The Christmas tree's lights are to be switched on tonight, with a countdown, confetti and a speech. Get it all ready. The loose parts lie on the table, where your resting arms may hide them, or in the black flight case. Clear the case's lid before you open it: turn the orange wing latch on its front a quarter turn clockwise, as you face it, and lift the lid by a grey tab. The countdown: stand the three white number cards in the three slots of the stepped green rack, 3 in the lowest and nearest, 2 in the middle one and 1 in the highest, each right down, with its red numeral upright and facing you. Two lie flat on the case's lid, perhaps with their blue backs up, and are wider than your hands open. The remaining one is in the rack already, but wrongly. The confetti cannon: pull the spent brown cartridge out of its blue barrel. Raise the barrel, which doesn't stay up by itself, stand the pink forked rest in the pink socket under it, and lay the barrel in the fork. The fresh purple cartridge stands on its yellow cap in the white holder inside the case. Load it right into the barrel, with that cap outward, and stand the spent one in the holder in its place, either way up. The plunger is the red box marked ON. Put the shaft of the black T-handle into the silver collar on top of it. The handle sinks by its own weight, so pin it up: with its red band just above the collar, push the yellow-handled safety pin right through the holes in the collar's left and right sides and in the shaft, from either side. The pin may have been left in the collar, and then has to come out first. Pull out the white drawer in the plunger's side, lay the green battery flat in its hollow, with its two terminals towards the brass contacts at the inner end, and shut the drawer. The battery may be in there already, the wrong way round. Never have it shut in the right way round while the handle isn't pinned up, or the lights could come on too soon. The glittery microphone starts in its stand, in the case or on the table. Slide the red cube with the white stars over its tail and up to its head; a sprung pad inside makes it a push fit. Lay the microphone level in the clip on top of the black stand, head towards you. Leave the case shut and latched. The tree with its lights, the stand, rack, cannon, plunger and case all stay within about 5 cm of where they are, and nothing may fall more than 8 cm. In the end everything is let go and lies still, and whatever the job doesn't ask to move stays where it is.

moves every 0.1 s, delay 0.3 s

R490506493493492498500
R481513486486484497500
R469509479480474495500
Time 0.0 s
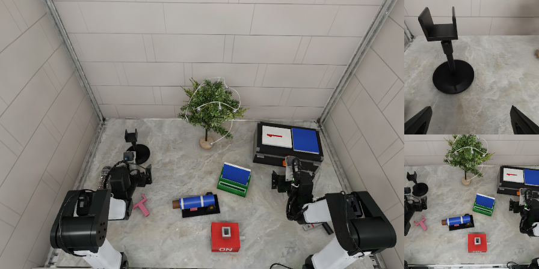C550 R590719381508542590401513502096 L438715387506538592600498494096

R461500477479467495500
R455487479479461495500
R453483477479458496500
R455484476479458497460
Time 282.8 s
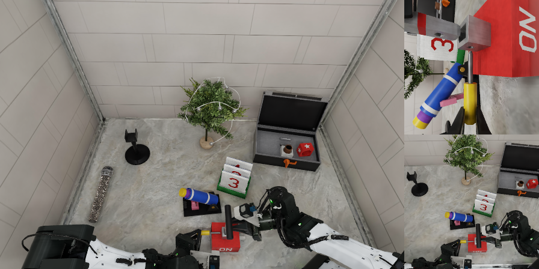C550 R523701317407536500500499400018 L502717320551542575500587451015

hold
hold
hold
R500501499
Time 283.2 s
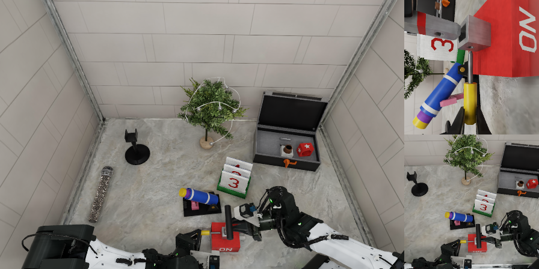C550 R523701317407536499500499400018 L502717320551542575500587451015

R501503497
R501503498
R501503498
R501503498
R501503498
R501503498
R501503498
R501503498
R501502498
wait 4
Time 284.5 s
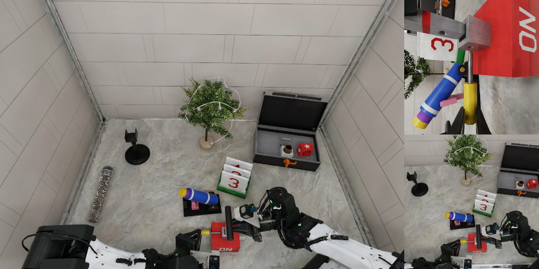C550 R523702317407537499500498400018 L502717320551542575500587451015

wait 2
R500500502
R500500504
R500500503
R499500503
R499500503
R499500502
R499500502
R499500503
R499500502
R499499502
R499497502
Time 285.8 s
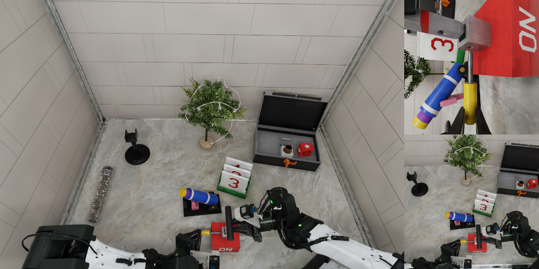C550 R523702317407536499500499400018 L502717320551542575500587451015

R499497502
R499497502
R499497501
R499497501
R499497500
hold
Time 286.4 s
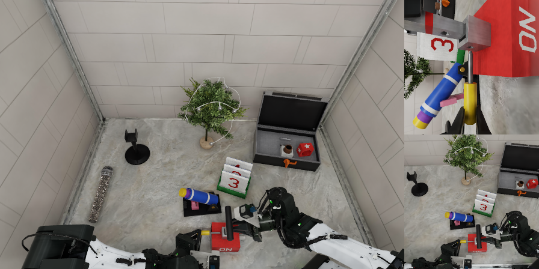C550 R523702317407537499500498400018 L502717320551542575500587451015

hold
hold
hold
R500500500
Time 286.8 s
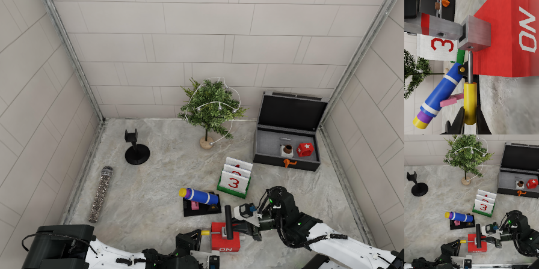C550 R523702317407536500500499400018 L502717320551542575500587451015

R500501500
R500502500
R500503500
R500504500
R500506499
R501506499
R501507498
R502508498
R502509498
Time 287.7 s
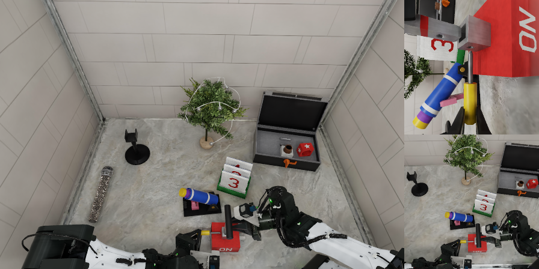C550 R522701318407536500500500400018 L502717320551542575500587451015

R502511497
R502511497
R502513497
R503514496
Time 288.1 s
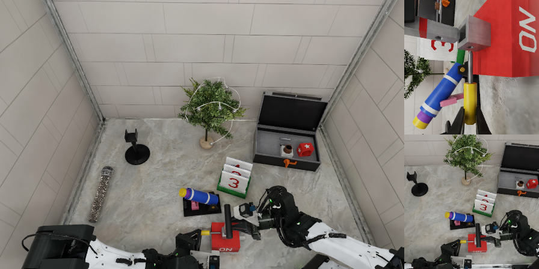C550 R522701318406535500500501400018 L502717320551542575500587451015

R503516496
R504516495
R504516495
R504518495498500498490
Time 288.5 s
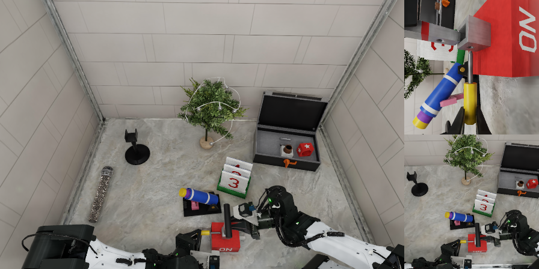C550 R522702319406535500500501400018 L502717320551542575500587451015

R504519495497500498490
R505521495497501497490
R506522494496501496490
R507524494495502495490
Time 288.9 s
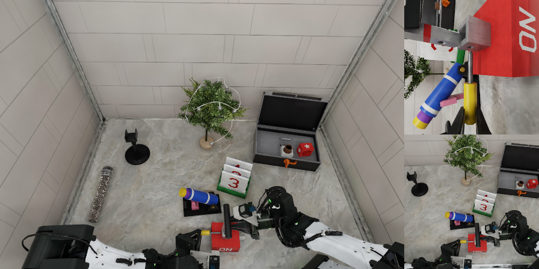C550 R521702319406533500501503400018 L502717320551542575500587451015

R507525494494502495490
R507526494494502495490
R507529494493502494490
R508532494492502493490
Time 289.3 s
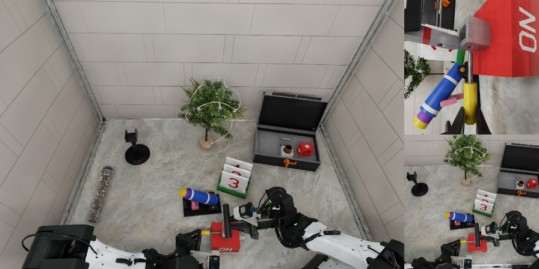C550 R521702319405531500502506400018 L502717320551542575500587451015

R509532494492503492490
R510532493491503491490
R511532493491504491490
R510532493490504491490
